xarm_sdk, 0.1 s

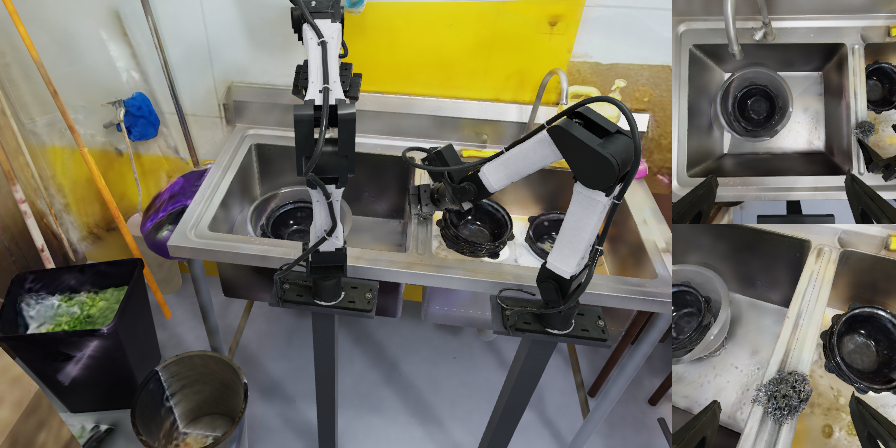R 287 26 321, 70 24 -67, 32 -95 0, 92. L 283 270 569, 49 -2 -87, -2 -100 1, 92. Camera -698 103 1085, 74 12 -66, 15 -99 0
right.set_servo_cartesian([287.5, 26.4, 321.1, 179.7, -47.8, 19.0])
right.set_gripper_position(850)
left.set_servo_cartesian([282.5, 269.6, 568.7, 179.6, -29.1, -1.1])
left.set_gripper_position(850)

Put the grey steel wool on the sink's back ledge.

right.set_servo_cartesian([291.6, 25.1, 299.4, 179.1, -46.7, 19.3])
